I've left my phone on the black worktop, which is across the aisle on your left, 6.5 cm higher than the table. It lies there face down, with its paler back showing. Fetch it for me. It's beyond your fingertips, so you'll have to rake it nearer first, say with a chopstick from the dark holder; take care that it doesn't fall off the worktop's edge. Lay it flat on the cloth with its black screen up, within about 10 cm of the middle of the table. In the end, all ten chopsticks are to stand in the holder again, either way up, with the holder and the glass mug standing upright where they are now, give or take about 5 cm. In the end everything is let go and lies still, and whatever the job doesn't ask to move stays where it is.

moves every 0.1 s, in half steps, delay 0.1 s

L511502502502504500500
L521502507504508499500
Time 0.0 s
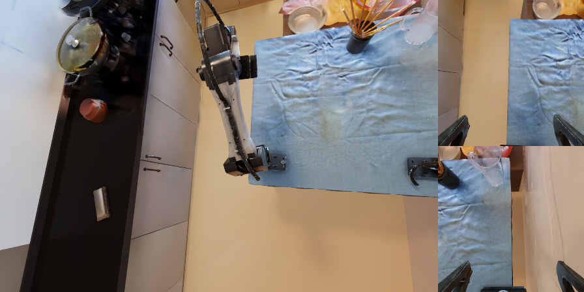C568 R644654332504588548599501490094 L467653348503586551600500495093

L549506514510516498494
L574508518514522498494
L608506527524530496488
L626502536531534493491
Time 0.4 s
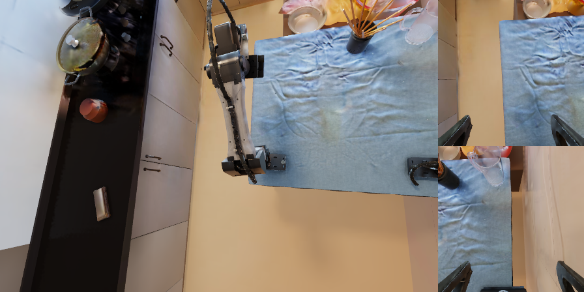C568 R644654332504588548599501490094 L479656350510585552598500482084

L642500547535534490487
L645498555538532488492
L650496562540528483487
L651496564541524481491
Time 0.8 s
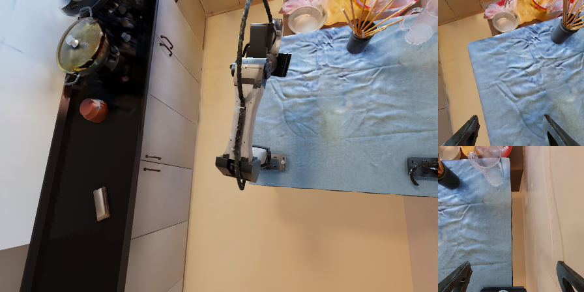C568 R644654332504588548599501490094 L504660355527577558591500458067

L653492568541520479487
L656494571539518477491
L658494571538514475487
L657492569538512473491
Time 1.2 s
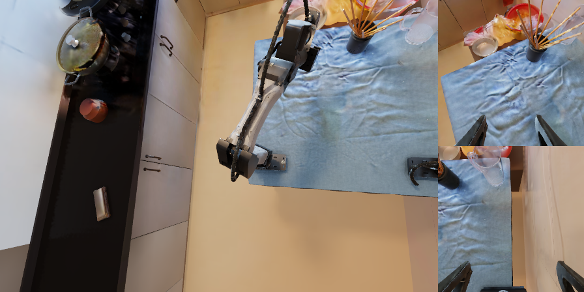C568 R644654332504588548599501490094 L529664362542565564583500445050

L655492567536508474488
L653490566536506472492
L632496563532502474491
L615496560530500475495
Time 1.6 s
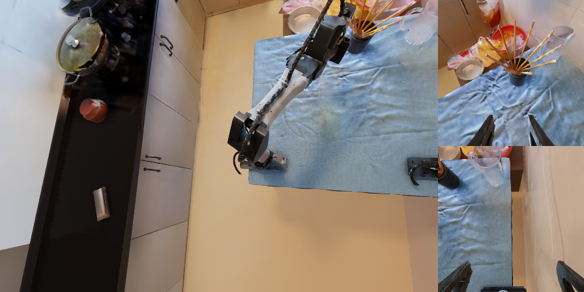C568 R644654332504588548599501490094 L553670370552553567579501438036

L584490553525498478500
L562486546521498478500
L538476534517498483500
L527472526514498486500
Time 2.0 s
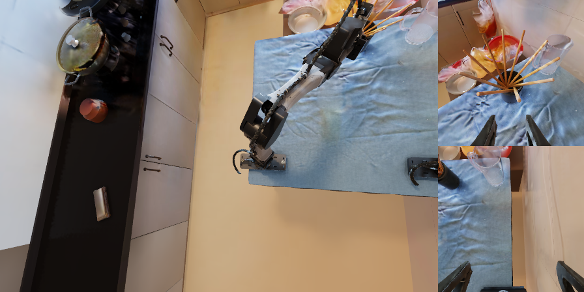C568 R644654332504588548599501490094 L563676376555546570578501438034

L519470517512498488500
L514474514509498490500
L512478510507498493500
L512482508505498493500
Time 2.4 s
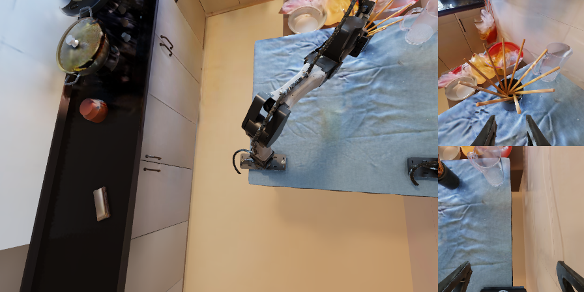C568 R644654332504588548599501490094 L564674377556543571578501438034

L512484508505498493500
L511484506503498493500
L511486506503498495500
L511486506
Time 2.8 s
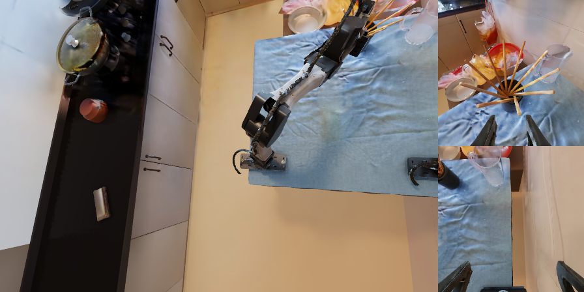C568 R644654332504588548599501490094 L564674378556542572579501438034

L509486507
L509486507503500495500
L509486507503500495500
L509484507503500495500
L509484507503500495500
L509486507503500495500
L509484507503500495500
L509486507503500495500
L509484507503500495500
L509486507503500495500
L509484507503500495500
L509484507503500495500
L509484507503500495500
L509484507503500495500
L509484507503500495500
L509486505
L507490503
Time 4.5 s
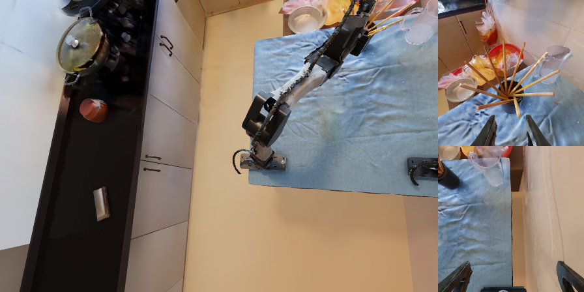C568 R644654332504588548599501490094 L565673378556541572579501438034

L504494501
L504496501
L504498499
L506502501
L509506505
L514520510
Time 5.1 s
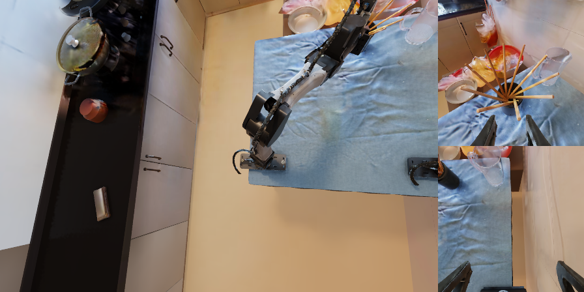C568 R644654332504588548599501490094 L566673379556540572579501438034

L520532513
L525542518
L530548519
L530546519
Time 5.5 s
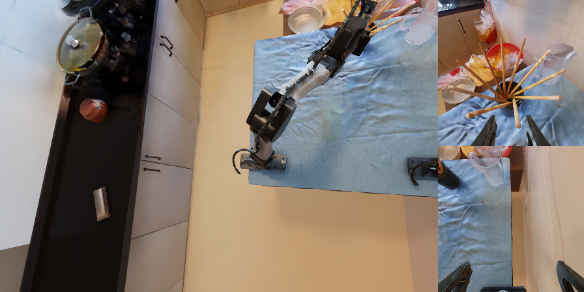C568 R644654332504588548599501490094 L569680381556542572579501438034

L528538520
L521524519503498495492
L517514517505496493492
L512504514505496493492
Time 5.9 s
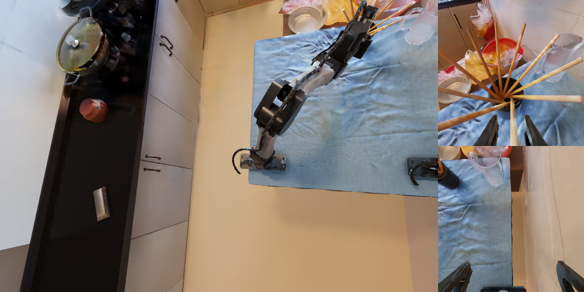C568 R644654332504588548599501490094 L572688383556542571579501438026

L512502512505498495495
L510500509
L507500507
L505498503502498498479
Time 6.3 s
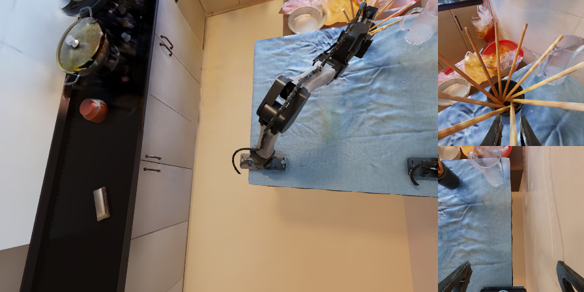C568 R644654332504588548599501490094 L573689385556541572579500439022

L502496502502498498479
L502496502502498498494
hold
hold
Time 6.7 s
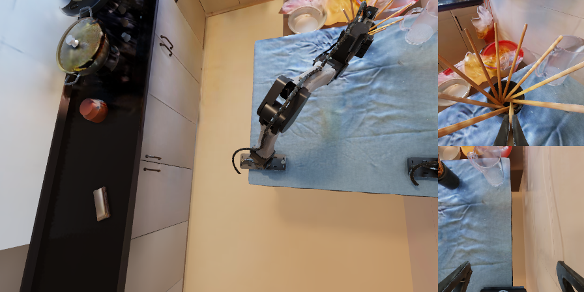C568 R644654332504588548599501490094 L573689385556540572579500439005

hold
L502492502
L500486500
L498468498
L495450495
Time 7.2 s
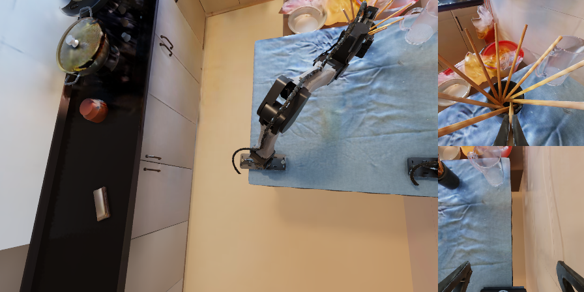C568 R644654332504588548599501490094 L573689385556540573579500439005

L490422489
L485396482502502500496
L477368473
L470352466
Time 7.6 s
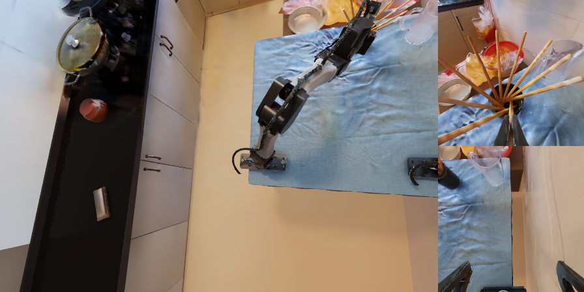C568 R644654332504588548599501490094 L573683385555541572579500439005

L467352463502506498496
L463364462498506502496
L465388461497508505496
L467410461495508507496
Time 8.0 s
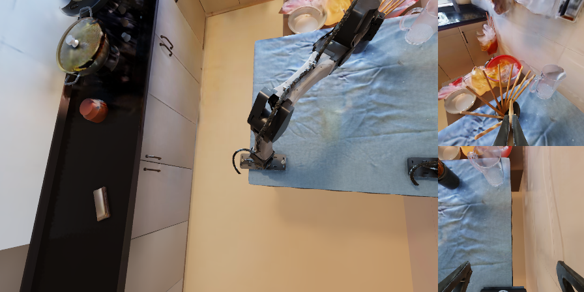C568 R644654332504588548599501490094 L570656382557535574579499439005

L470442464493508509496
L473462470493508509496
L476480476493506507496
L479486481495506505496
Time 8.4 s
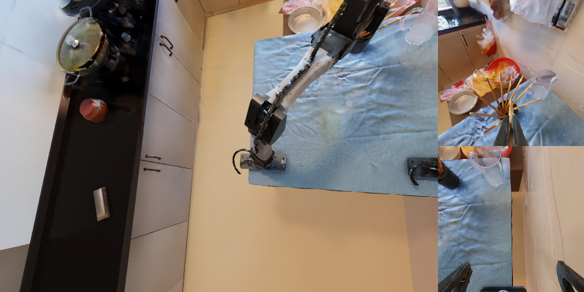C568 R644654332504588548599501490094 L569650379558538572578500437005

L481484485
L484478487
L484474487
L484474487
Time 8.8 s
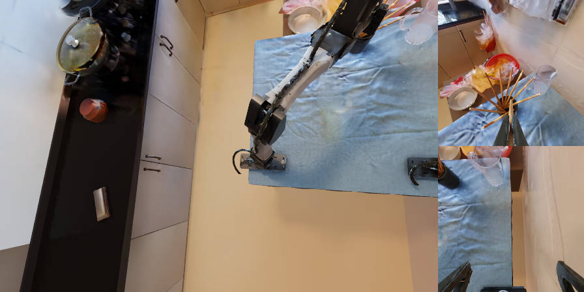C568 R644654332504588548599501490094 L568651379558541571577500437005

L484472488
L484472488
L484472488
L484472488
L484472488
L484472488
L484472488
L484474488
L486474488
L490478491
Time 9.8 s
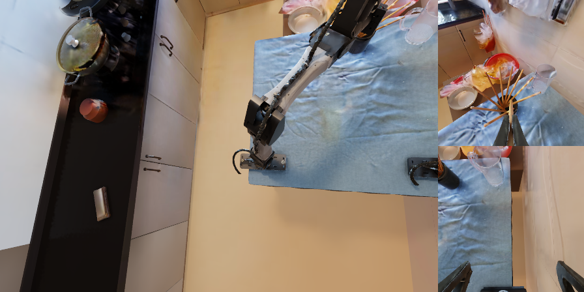C568 R644654332504588548599501490094 L567649378559540570577499436005

L495488493
L497496494
L497496496
L497496496
L497496496
L497496496
L497496496
L497496496
L497496496
L495494497
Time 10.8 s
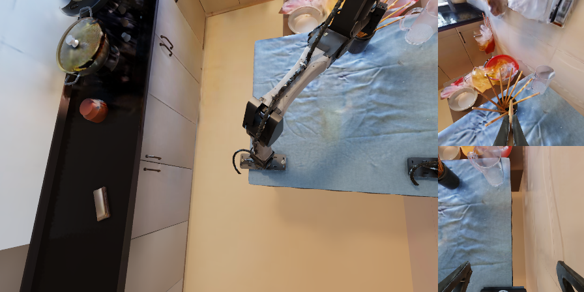C568 R644654332504588548599501490094 L567648377559540570577500436005

L496494499
L498496498
hold
hold
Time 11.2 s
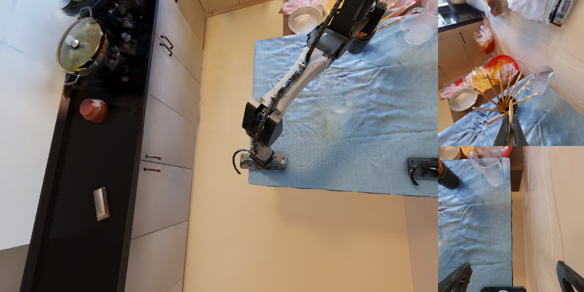C568 R644654332504588548599501490094 L566647377559540570576500435005

hold
L495496493
L491492483502500500496
L478484463504498497496
L467482447506498497496
L443482440507494495496
L429476441511490492496
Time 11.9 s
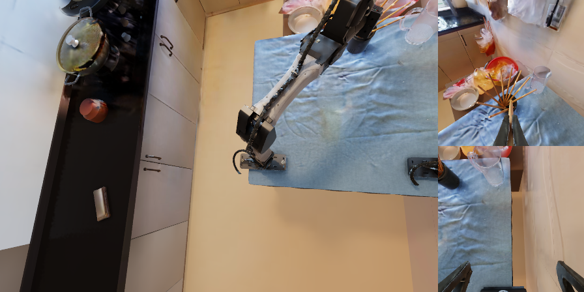C568 R644654332504588548599501490094 L560642370560536571576500435005

L403480465514482489496
L387482488518474487496
L366494522520464487496
L354502547520458487496
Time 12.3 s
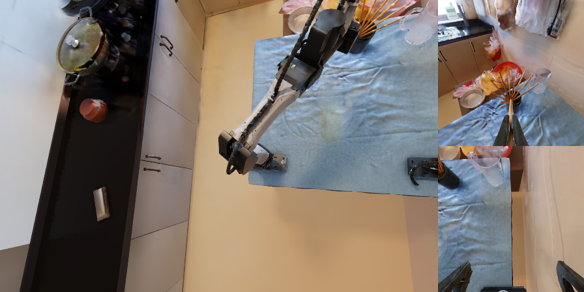C568 R644654332504588548599501490094 L542637363555526579582500443005

L347506556520454488496
L347504556521454490496
L349502554521454492496
L346500552519454495496
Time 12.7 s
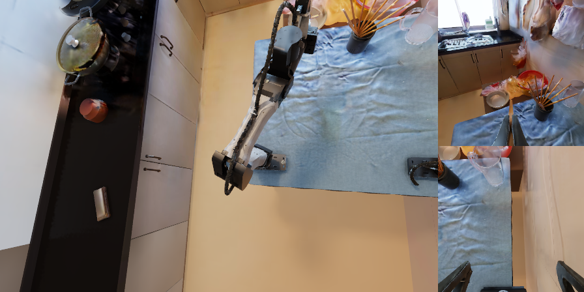C568 R644654332504588548599501490094 L519637370537517591593500462005

L345504546514454498496
L345508542510454498496
L345512532506456499496
L344518524502456500496
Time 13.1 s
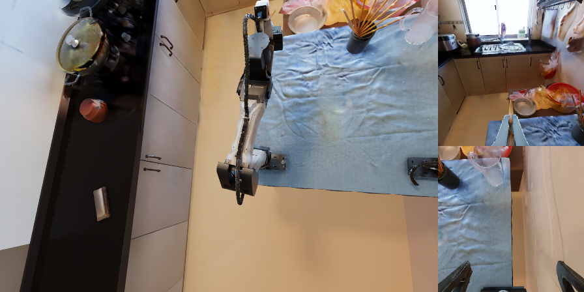C568 R644654332504588548599501490094 L487635378507508599600500493005

L344522512500456500496
L346524503500456500496
L346528491498458500496
L347530483498458500496
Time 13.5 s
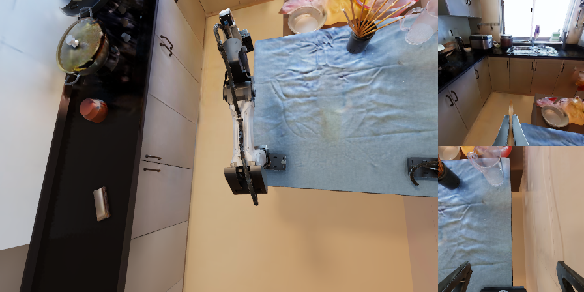C568 R644654332504588548599501490094 L459635378480507598598500520005

L349530470498458500496
L354530461498458500496
L356530449498458498496
L358530440498458498496
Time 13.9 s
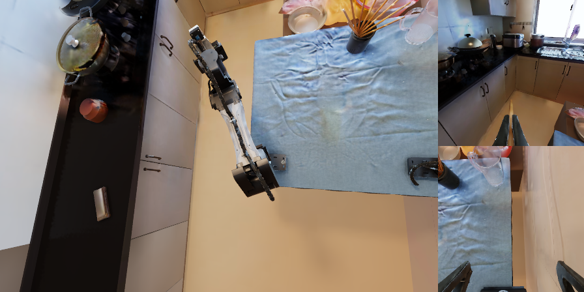C568 R644654332504588548599501490094 L432637370455507589589500545005

L365532429498458498496
L369532422498458498496
L376534413498458498496
L379532407498460498496
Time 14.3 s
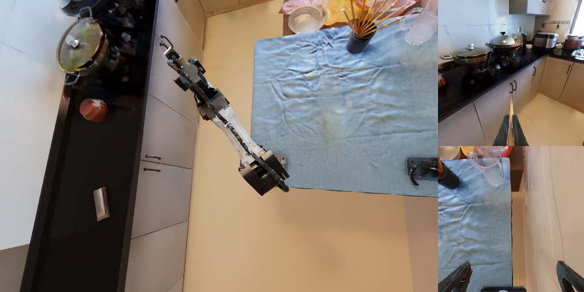C568 R644654332504588548599501490094 L409639355433508574574500568005

L388534397497460496496
L393536390497460496496
L400540387497460496496
L403542382497460496496
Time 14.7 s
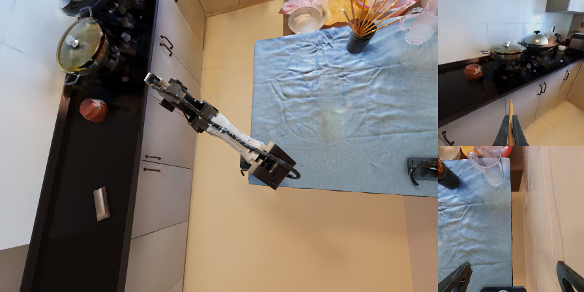C568 R644654332504588548599501490094 L390641335416508553554500584005

L405542380497460496496
L405544380497460494496
L403554380497462492496
L401556381499462492496
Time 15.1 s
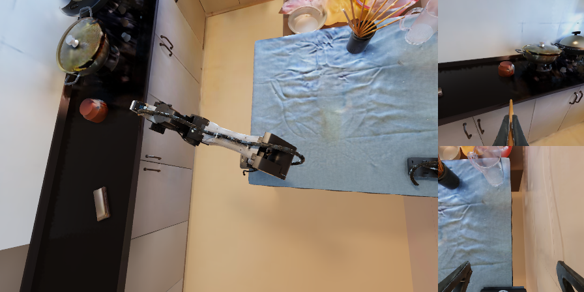C568 R644654332504588548599501490094 L375643312405509530531500595005

L401550379499464494496
L400542377499466496496
L400530377500468498496
L400518375500468502496
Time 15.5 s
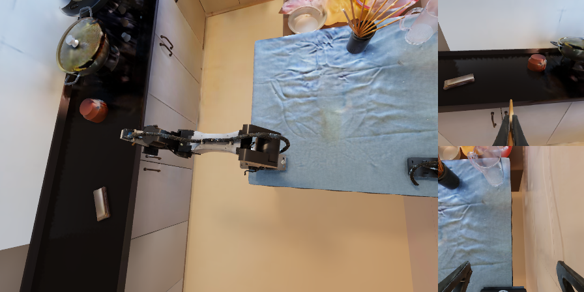C568 R644654332504588548599501490094 L360652289401515508508500600005

L400518377500472502496
L400524377500474500496
L402530376502476498496
L405534380502476498496
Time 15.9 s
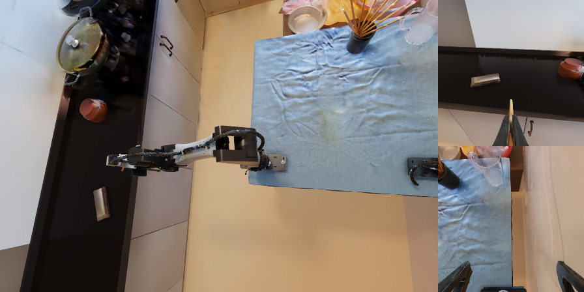C568 R644654332504588548599501490094 L344654266402516491490500600005

L416534398502482498496
L427534415502486498496
L446530442502490498496
L459528460502494498496
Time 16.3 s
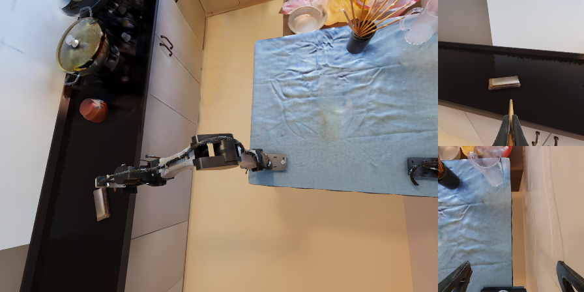C568 R644654332504588548599501490094 L334656252403517481481500598005

L475526482
L480528491
L485530496
L486530498
